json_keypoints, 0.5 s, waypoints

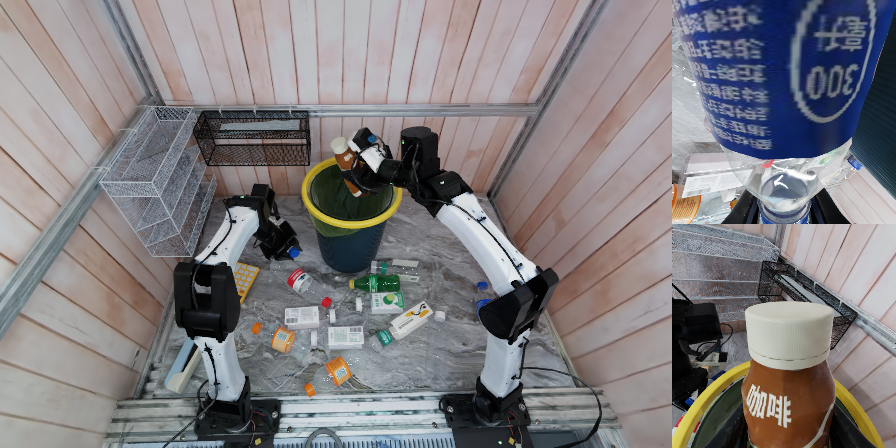R 459 20 408, 57 78 -27, 82 -50 28, 53. L 384 177 149, 7 -47 -88, 50 -75 44, 29. Camera -121 69 891, 63 -2 -77, -3 -100 0
{"right": {"points": [390.7, -73.7, 440.5, 429.1, 38.0, 398.4, 488.9, 1.2, 418.4]}, "left": {"points": [374.7, 233.7, 254.8, 395.8, 158.7, 160.3, 371.3, 195.4, 138.5]}}

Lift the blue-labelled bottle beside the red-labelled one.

{"right": {"points": [404.1, -73.7, 438.2, 434.9, 47.3, 403.5, 513.8, -5.3, 428.1]}, "left": {"points": [377.0, 235.7, 260.8, 398.8, 159.3, 168.5, 378.6, 189.9, 147.9]}}
